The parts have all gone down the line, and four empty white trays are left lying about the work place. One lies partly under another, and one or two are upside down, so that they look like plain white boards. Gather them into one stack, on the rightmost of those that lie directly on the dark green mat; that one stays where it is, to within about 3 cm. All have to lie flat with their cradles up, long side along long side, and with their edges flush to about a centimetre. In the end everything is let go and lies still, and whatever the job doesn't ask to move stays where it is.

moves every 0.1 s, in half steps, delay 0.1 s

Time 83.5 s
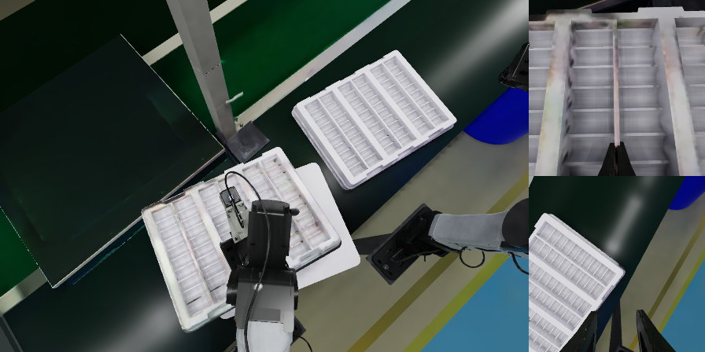C575 R618623332517591537593498463037 L486653260472588538588508546004

L553444562527476495497
L536448548524478496497
L539450548524482496497
L546450554525484494497
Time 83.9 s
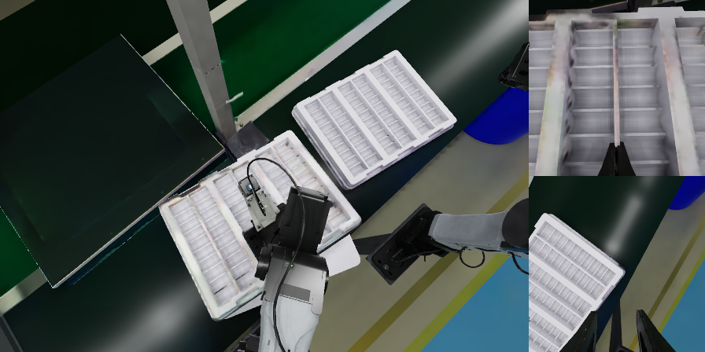C575 R618623332517591537593498463037 L495651266472587541585503552004

L562450564526488493497
L544452555522488494497
L545452556523490493497
L554450560525492491497
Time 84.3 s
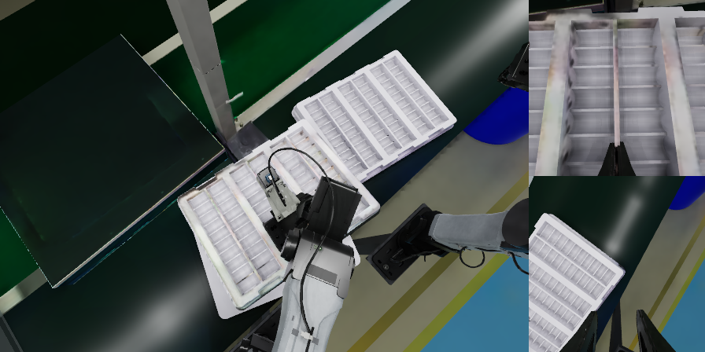C575 R618623332517591537593498463037 L505650271474586544584498555004

L569452567524496489497
L552454556523496490497
L551456555521498489497
L560456557521500489497
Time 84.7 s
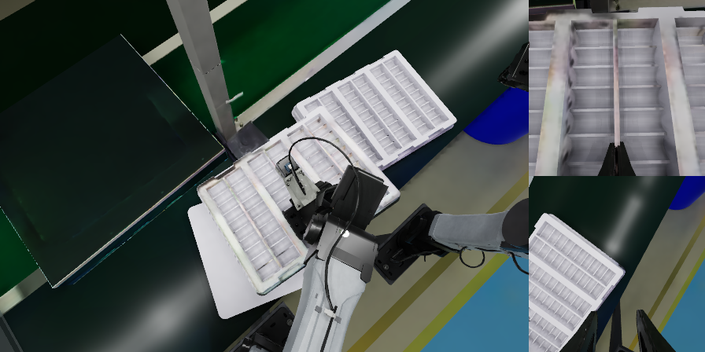C575 R618623332517591537593498463037 L514649277478585548584492554004

L577456568521502486497
L559458554520502488497
L558458556518504486497
L566458559518506486497
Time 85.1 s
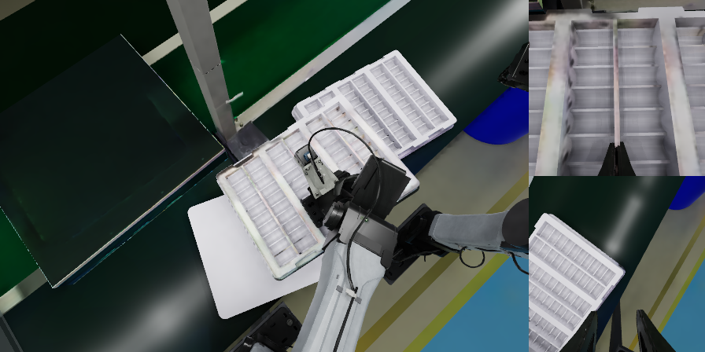C575 R618623332517591537593498463037 L524649283483584552584485552004

L582458567517510485497
L563460552514508488497
L562460557516510490497
L566458565517512491497
